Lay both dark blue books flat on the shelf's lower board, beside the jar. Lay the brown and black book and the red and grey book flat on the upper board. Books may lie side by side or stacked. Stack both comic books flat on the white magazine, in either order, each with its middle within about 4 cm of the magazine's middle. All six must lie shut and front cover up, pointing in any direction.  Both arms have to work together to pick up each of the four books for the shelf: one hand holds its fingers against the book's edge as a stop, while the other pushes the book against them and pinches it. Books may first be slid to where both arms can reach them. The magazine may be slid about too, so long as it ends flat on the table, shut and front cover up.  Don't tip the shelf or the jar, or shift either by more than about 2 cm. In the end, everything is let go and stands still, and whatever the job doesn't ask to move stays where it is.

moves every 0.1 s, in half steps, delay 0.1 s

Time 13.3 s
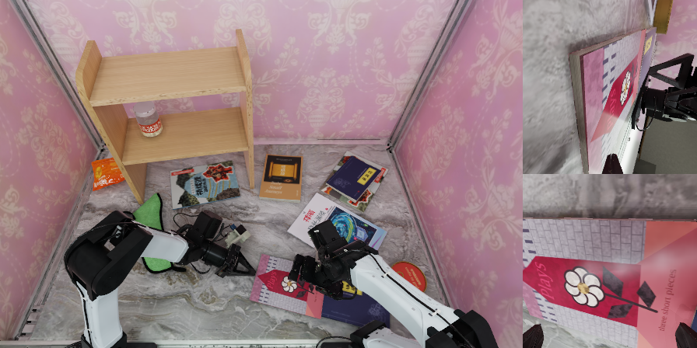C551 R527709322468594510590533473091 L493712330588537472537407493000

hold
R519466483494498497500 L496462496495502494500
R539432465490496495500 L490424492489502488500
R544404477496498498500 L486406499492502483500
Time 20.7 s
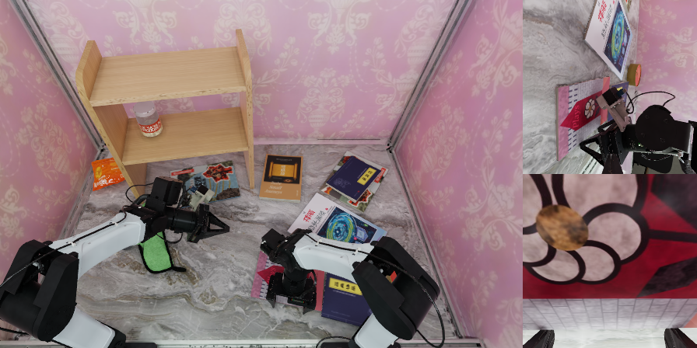C551 R516719309495596471598499479076 L476684350591542504542409500000

R494454500508504500500
R485414498514506506500
R483414526525516513494
R484434554533526519494
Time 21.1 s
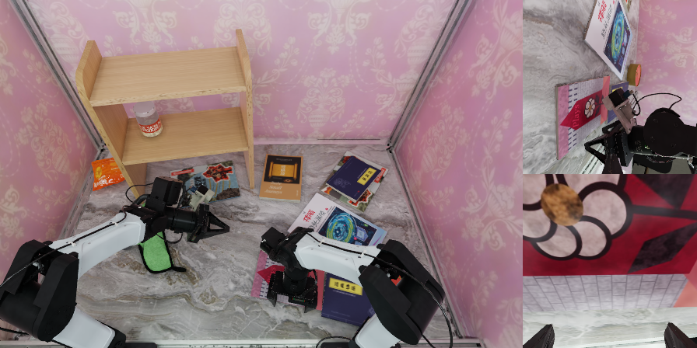C551 R515711310492597476597502478073 L476684350591542504542409500000

R499462571532536517489
R506470581532544517492
R507468585536546519488
R507462588537546520492
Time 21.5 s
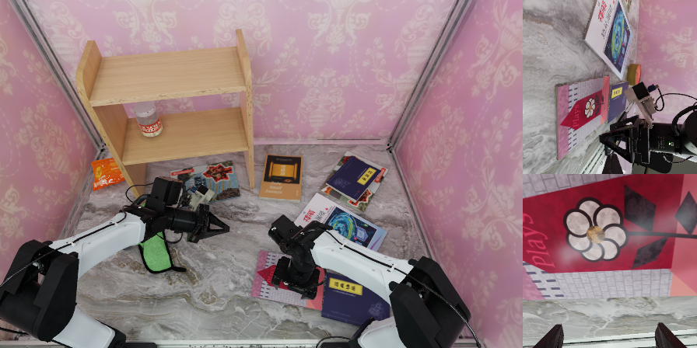C551 R516707317485598489592510463061 L476684350591542504542409500000

R510458588537548520489
R515458591537548520492
R522458588537550520488
R527456586537550520492
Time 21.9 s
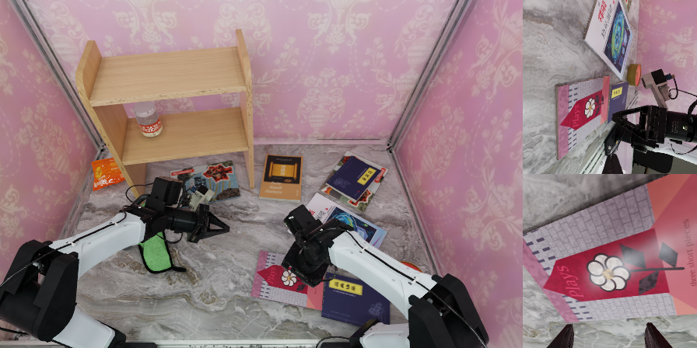C551 R520703328478597508581523445046 L476684350591542504542409500000

R533454584536550519488
R537454583536552519491
R544456576535552517487
R549460572533554516491
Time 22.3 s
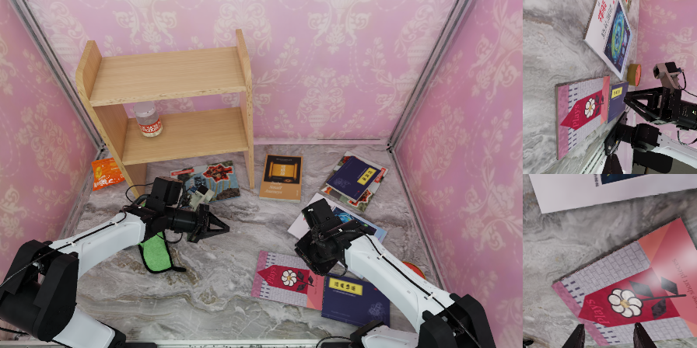C551 R527699337477594526563535431030 L476684350591542504542409500000

R556466565532554514487
R561470561529554514491
R568484546524556511489
R572494538519554509493
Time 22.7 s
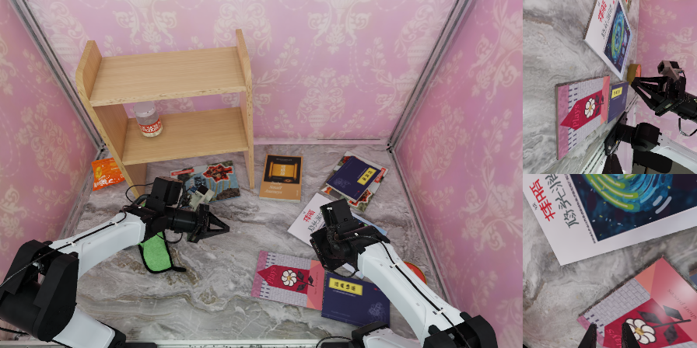C551 R539698344483590540539543419012 L476684350591542504542409500000

R559516514510544505489
R547528501504534502493
R532530493501524501500
R527522497504520502500
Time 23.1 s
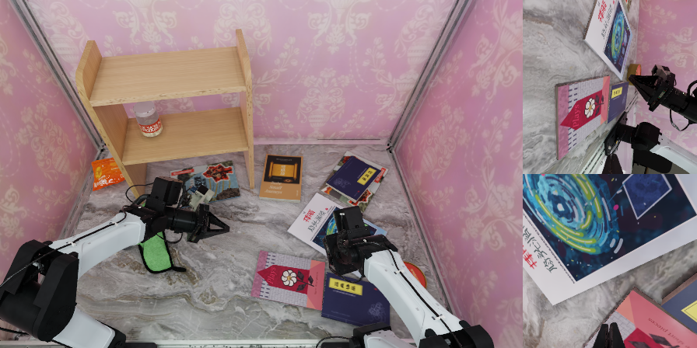C551 R547704341490592539524540412000 L476684350591542504542409500000

R517512501503514500500
R510506505503508500500
R504504504503504500500
R504508502500502500500
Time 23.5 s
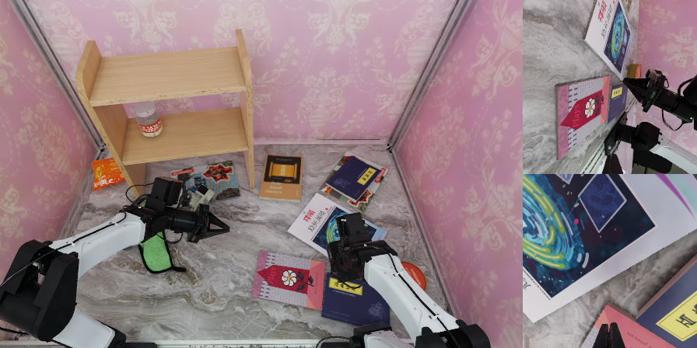C551 R549709338493594535520535409000 L476684350591542504542409500000

R504508499499502499500
R503506500499502499500
R501506499499502499500
R501508499499502499500
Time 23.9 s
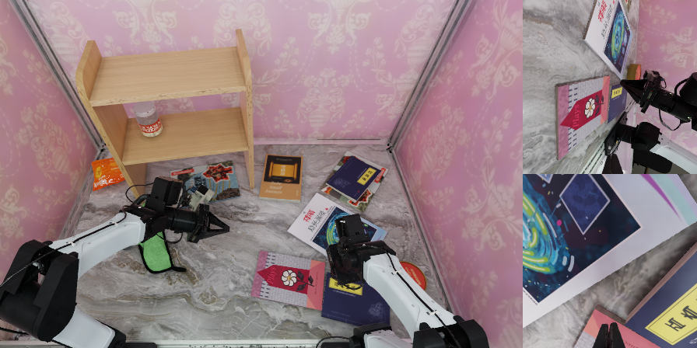C551 R550711336494595531520532407000 L476684350591542504542409500000

R501506499499500499500
R501502504
R502496509
R501494510
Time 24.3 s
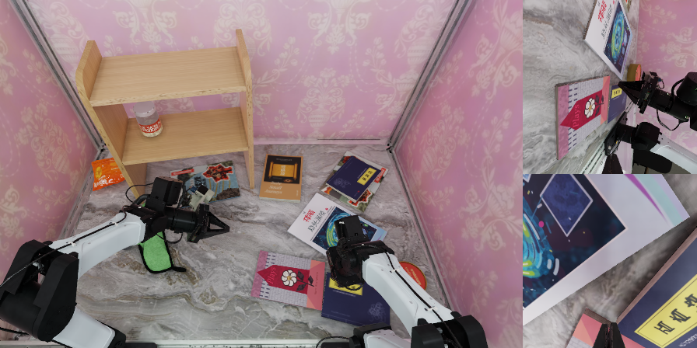C551 R550712334494596528520528406000 L476684350591542504542409500000

R499494511
R499494511
R499494511506502500500
R499494511506502500500
R499494511
R500496508
R501496507
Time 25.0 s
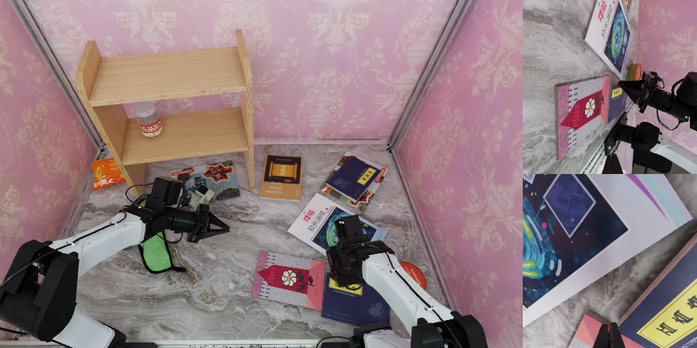C551 R550712335494596529520529407000 L476684350591542504542409500000

R498496504
hold
hold
hold
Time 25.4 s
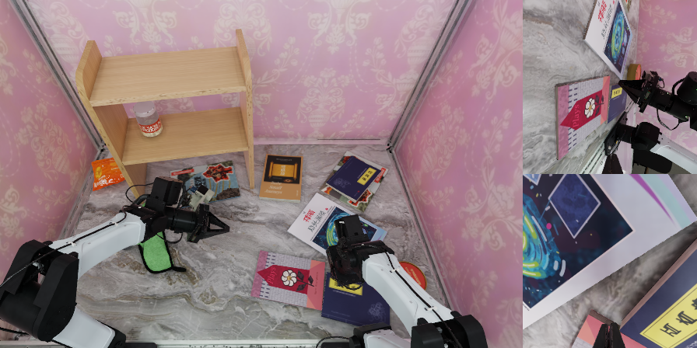C551 R550712335495595529520530407000 L476684350591542504542409500000

R495508510 L515498487510496496514
R489520515501498501500 L530496470520492493511
R489524515 L535504447522490491524
R488526508500496500500 L535506444519488488515
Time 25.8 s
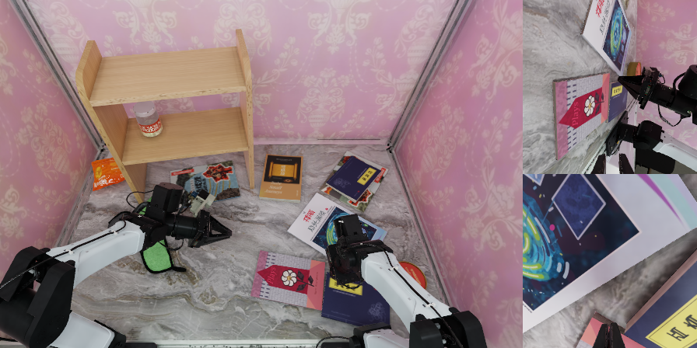C551 R550713337494595530519531407000 L478685345591541506541409496015

R491522502 L528508456516486488509
R492520500500496500500 L516518461510486491514
R493518498 L509524462506486492514
R493518495497496500500 L502532458502488493508
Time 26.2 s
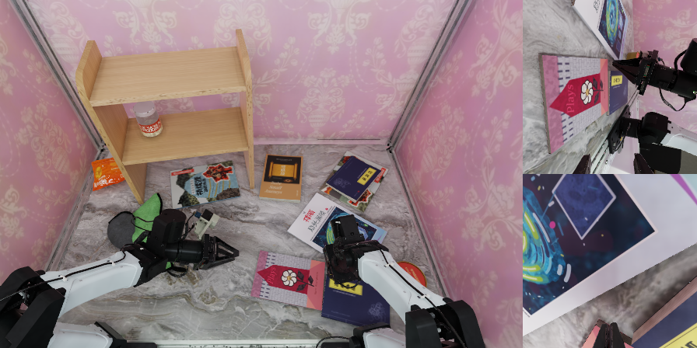C551 R548715338494595531521532408000 L481691331592537509538408492040

R493518495 L502524469500490494500
R495518494 L494530473496492498506
R495520491 L489534473494492503506
R495520491497496500500 L482550462491494505500
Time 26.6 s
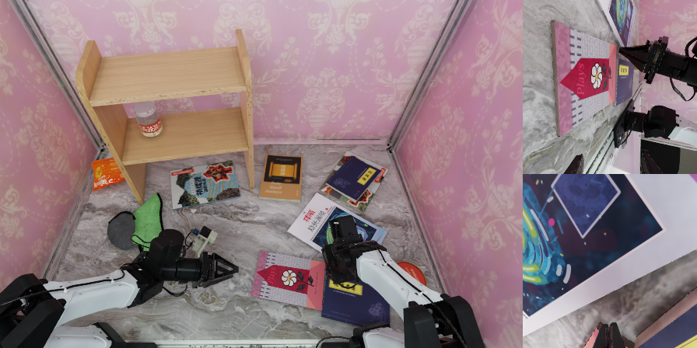C551 R548716339494595531521532408000 L480696324592537510538407495044

R496520493 L485544468491494505500
R495516494 L484552477485496511500
R492512494497494500500 L484560482482496516500
R492510494496494501500 L484564482479498519500
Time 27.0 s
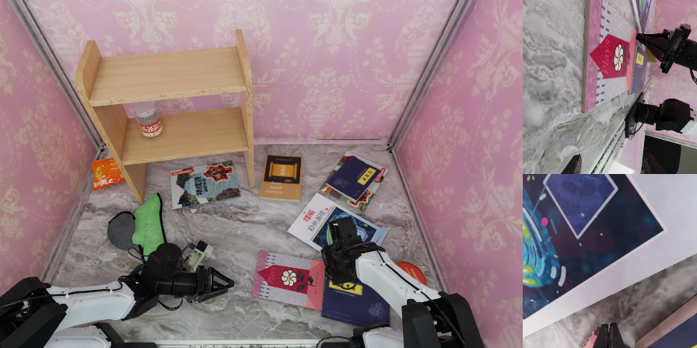C551 R547717339493595532522532408000 L477704318591541508541409501046

R483510496496492501500 L489538494488498514500
R476510500496490501500 L498504507498498504500
R463508509496486504500 L502494511
R455504519498484504500 L504492510
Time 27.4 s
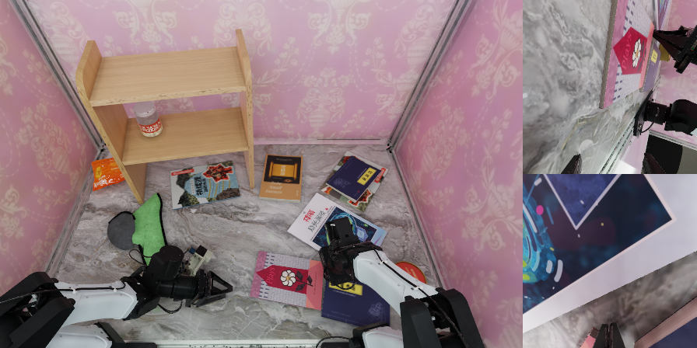C551 R546718339493595530524531408000 L476708316589545506545411506046

R446502527498482507500 L505496509
R442502528498482507500 L504498507
R436502528497480506500 L504498510
R432502526497480506500 L504498510
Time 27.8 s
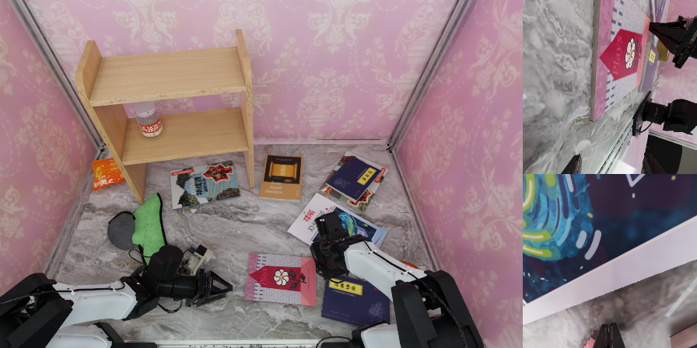C551 R539718343490595530531531410000 L476707317589545506544411505046

R429504523497478506500 L502500509
R428504522497480506500 L500504506
R423504519497478506500 L499508501
R420504516496478504500 L497506500
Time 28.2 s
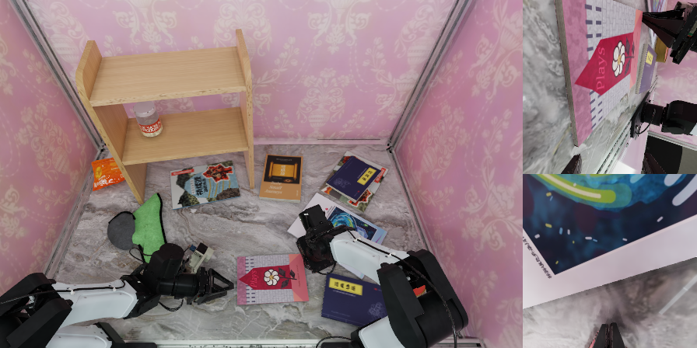C551 R530718347487595528540531414000 L477706318589544506544410504046

R430504509496480504500 L500506500
R443506506496484504500
R472502501496492501500
R490496504497498500500
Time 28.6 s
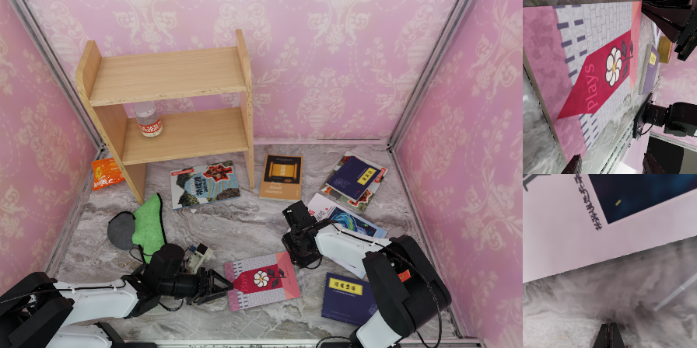C551 R520718350484595527548531418000 L476708318589546506545411505046

R508468506499504499500
R521444508499506499500
R518448505499506499500
R513454496501492499514
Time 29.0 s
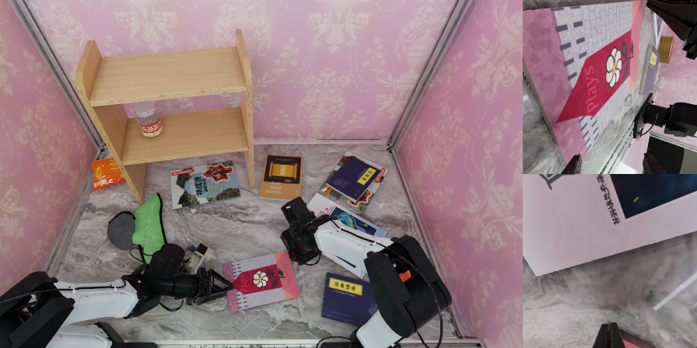C551 R520714351484595528547532418000 L476708318589546506545411505046

R508470482500476497508
R504474475500460497510
R498470474503450500500
R494468473506444500511
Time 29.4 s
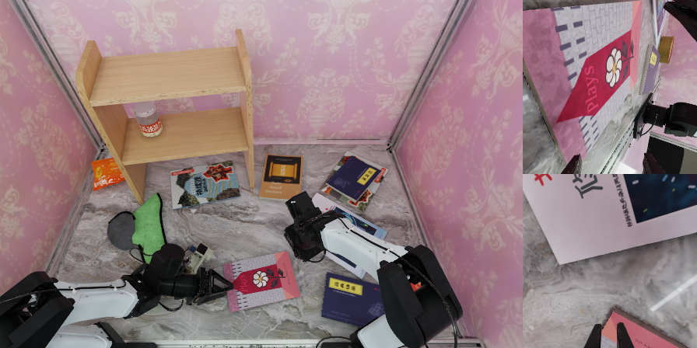C551 R522709351483594529554533423011 L476708318589546506545411505046

R490470471507440502508
R489474470510440502511
R489478470510438502507
R490482468511438503511
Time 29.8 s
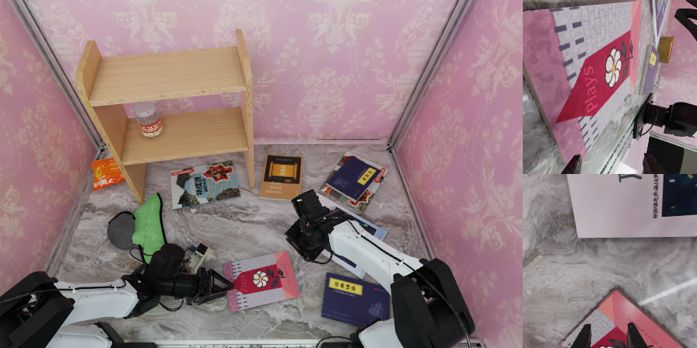C551 R520703348474592529573539443027 L476707318589546507545411505046

R490486468511438503508
R489490470513440502511
R486490472515440502508
R484492474520440504511
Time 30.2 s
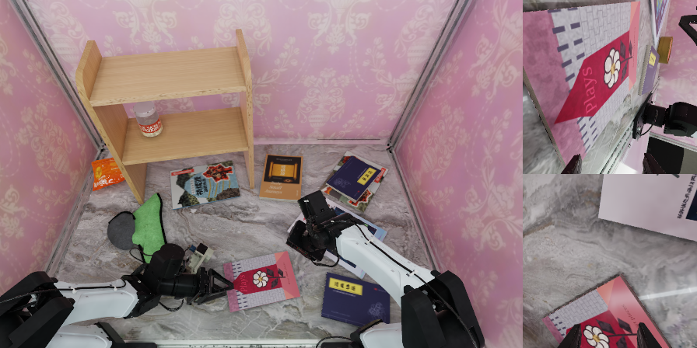C551 R520700346467590528583541464039 L476707318589545507545411505046

R486492478521440505507
R482492484525442507511
R479490489528442507507
R478492488531442507511
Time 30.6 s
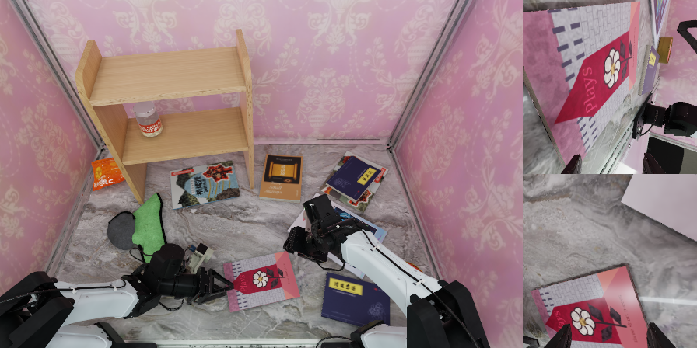C551 R519700343460587527590544493055 L476707318589545507545411505046

R478492488531442507507
R481506479528444507511
R486514475522450507507
R489518473519458507500
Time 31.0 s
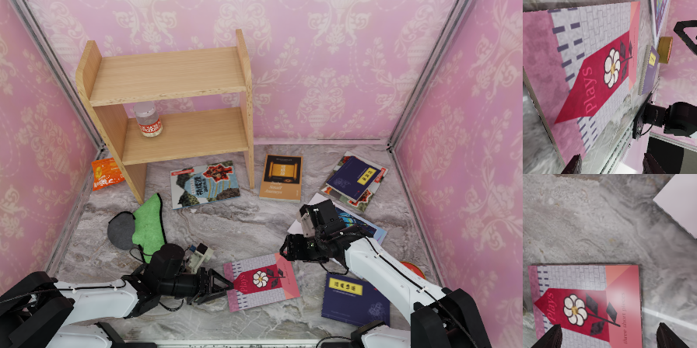C551 R518701340454585526589544516066 L476707318589545507545411505046

R488516478511470506500
R489510485505478506500
R491508490500486506500
R492510488497488506500
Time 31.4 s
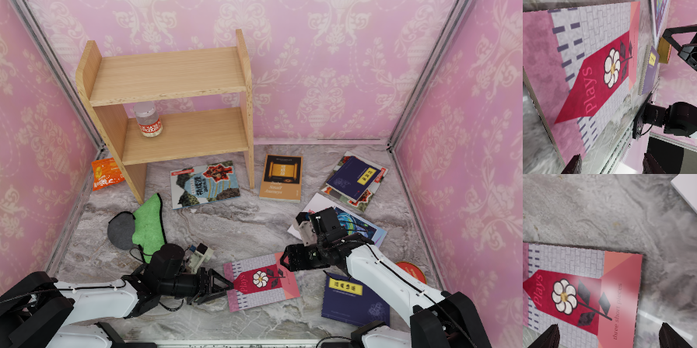C551 R518704337451584524586542528068 L476707318589545507545411505046

R494516484494492505500
R495520483493492504500
R497522481491494502500
R494514487493494504500
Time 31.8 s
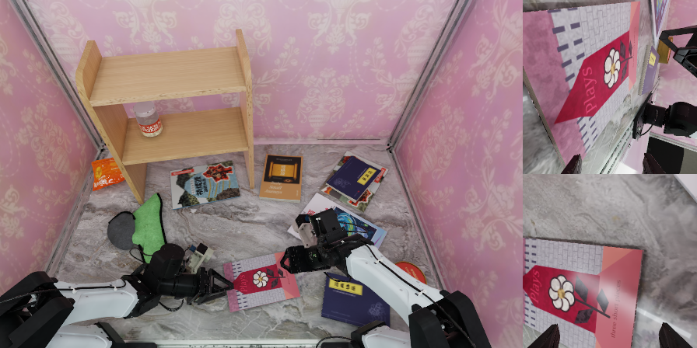C551 R518706336451585522586542528068 L476707318589545507545411505046

R492510488494494505500
R493508490496494504500
R493506490497494506500
R493506490497494506500
R492506491497494506500
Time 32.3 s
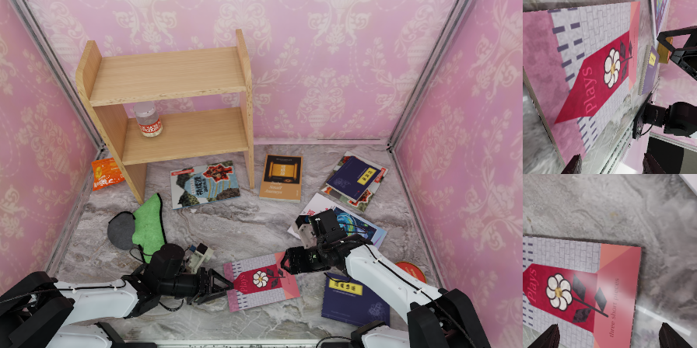C551 R519707335452585521586542528068 L476707318589545507545411505046

R493504493497494506500
R494502497498496504500
hold
hold
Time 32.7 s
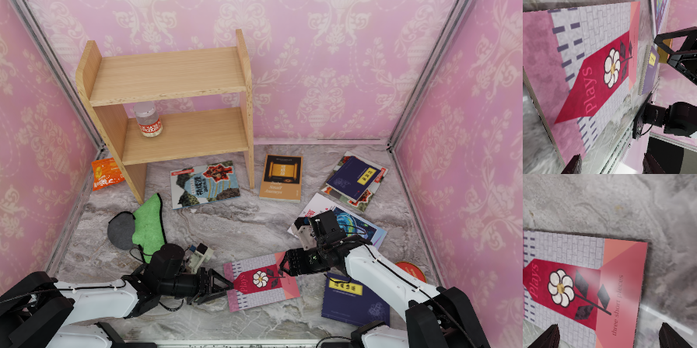C551 R518707334450584519585544529068 L476707318589545507545411505046

hold
hold
hold
R497492503504514499500 L493500501500514500500
R493484504508526500500 L487502501499530501500
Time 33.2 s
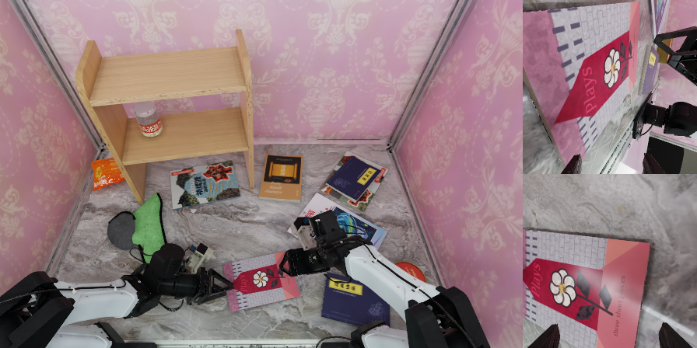C551 R518707334449584518584545529068 L476707318589545506545411504046

R489482502510530502500 L482498513500532500500
R484480503511528506500 L478496514500530497500
R490512507504522502500 L482522495497520497500
R493542504497514497500 L488546481494510500500
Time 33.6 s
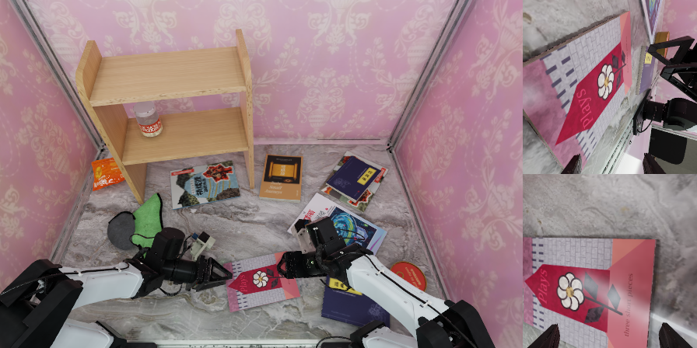C551 R516707333450582526586546522068 L475706325590544499544410497046

R497544503496508496500 L494558470493506504500
R497534506499506496500 L496552474493504504500
R495514510504504499500 L502534485
R495506512506504500500 L505526490
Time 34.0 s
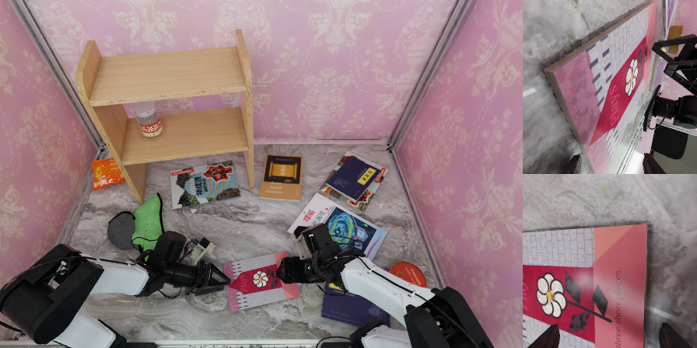C551 R516714332452584523588545519068 L474713323589546496546411500046

R497508508504504499500 L508522490
R498510507 L510522491499500501500
R500514503 L509522489
R501518499 L508522490496498504500
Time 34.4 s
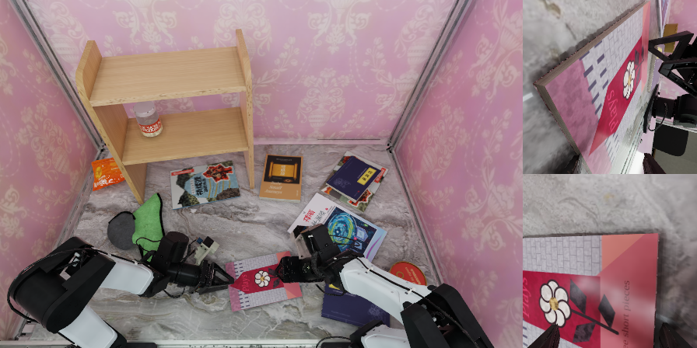C551 R515714333451584525587545519068 L476713324590543496543410497046

R500518494 L506522489494500505500
R500518492 L509520489497500506500
R492516485493498504500 L512520489497500506500
R485514481490496507500 L513520491498500507500
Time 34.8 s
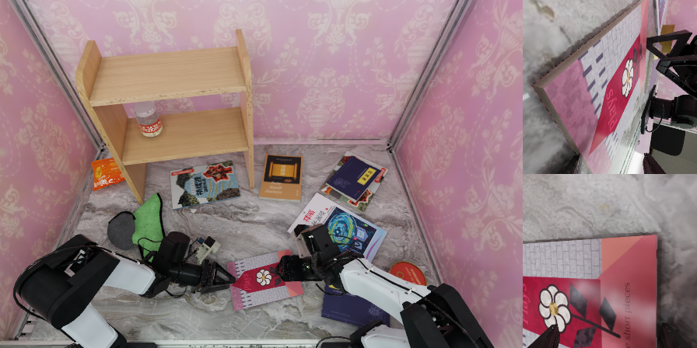C551 R516714334453583529588543519068 L477713324591541496541409497046

R481512476490494509500 L516518494498500507500
R476512473488492511500 L519518494500500506500
R472510472488490514500 L520516495500502506500
R466508469486488515500 L523516496503502506500
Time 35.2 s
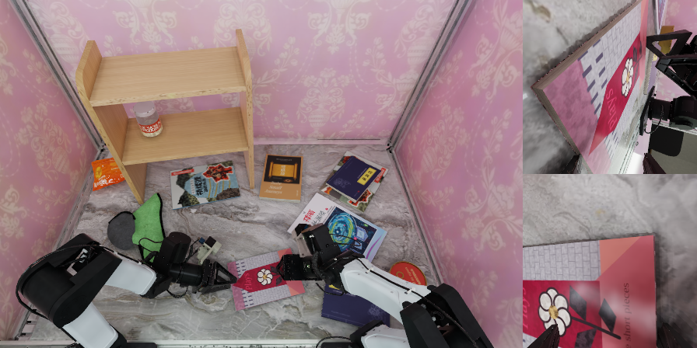C551 R516714335453583530588543519068 L478713324591541496541409498046

R500500500500500500500 L500500500500500500500
R500500500500500500500 L500500500
R507504502 L492504497
R506504500 L493504495
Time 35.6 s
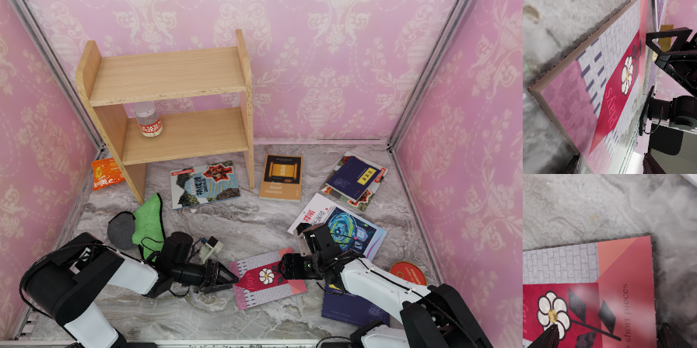C551 R517714336454583531589542518069 L479713324591541495540409498046

R486510475488492508500 L496514496503500506500
R467518449480484513500 L500524492505500512500
R466520444477484513500 L500526494505500512500
R467518449480484513500 L503528494501500510500
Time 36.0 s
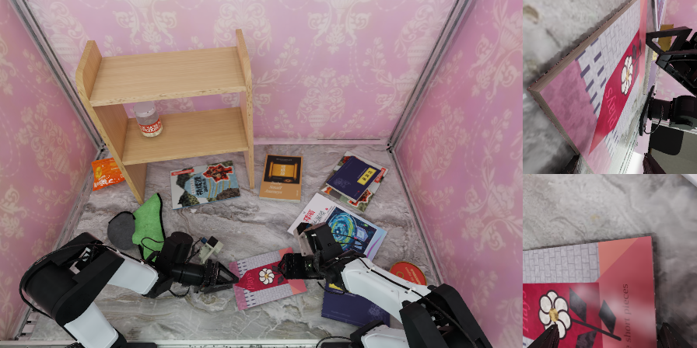C551 R517714336453583531588543519069 L479713324591541495540409498046

R464516451481484515500 L506530492498500510500
R460488458486484518500 L507530493498500510500
R455464465491482519500 L507528493499500511500
R462460467491486514500 L506528495499500511500
R466456471492488510500 L500528494499500511500
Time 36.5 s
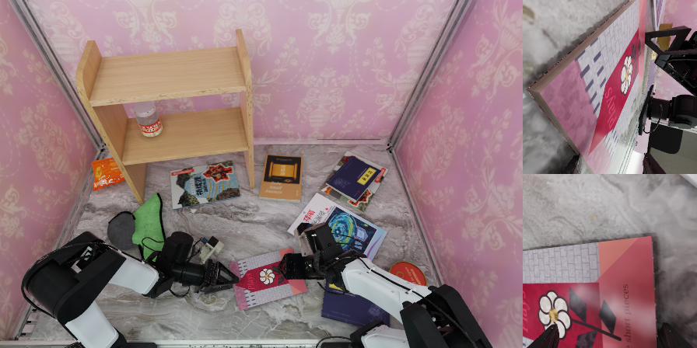C551 R518714335454583530589542518069 L480713324592540495540408497046

R460442480499490499500 L496528496499498511500
R455426492508490490500 L494528497499496511500
R454426506509484486500 L501524513501492513500
R457434518508478490500 L510522529501486513500
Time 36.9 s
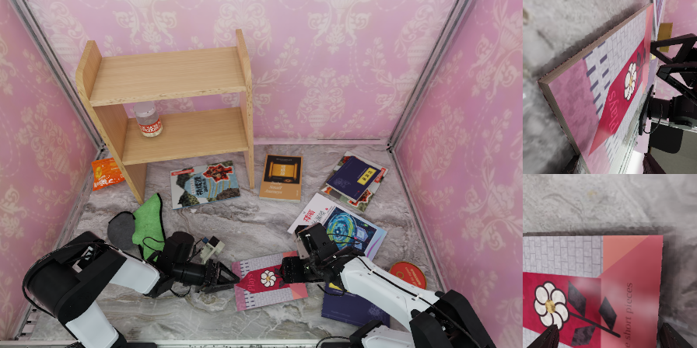C551 R518712332463589526593533519069 L480713324591540494540408497046

R471448537503476503500 L527518548502482511500
R486462550501472513500 L545516565504478507500
R497470556500472518500 L554514572505476506500
R499472555500470521500 L554514572504476504500
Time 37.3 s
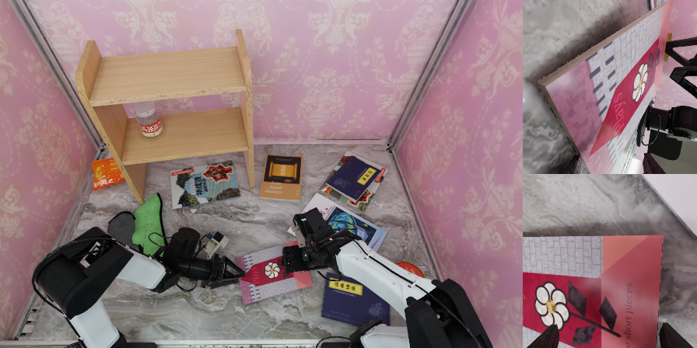C551 R522708339470592525594524522069 L485713329591540498540409499046

R494470554502470523500 L550514571503476506500
R493470552500470524500 L552512569504476504500
R486474545500472530500 L544514557504478504500
R478480536497474535500 L539514546504482504500
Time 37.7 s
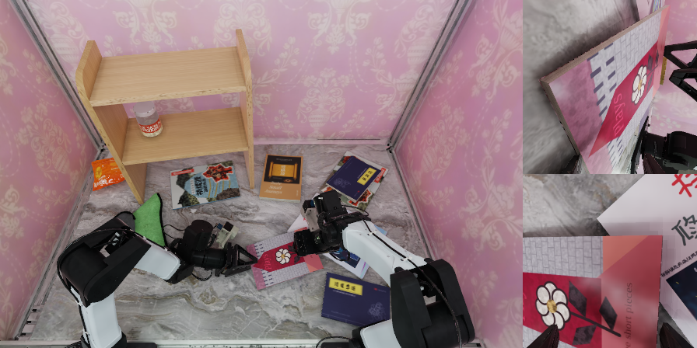C551 R529708350468592524593525526069 L493713339592540505540408501046

R473498509492478542500 L518522516497490508500
R469510493488482543500 L502530496492496510500
R463508480490486539500 L492532483490498509500
R468508480491488532500 L487534480487498512500
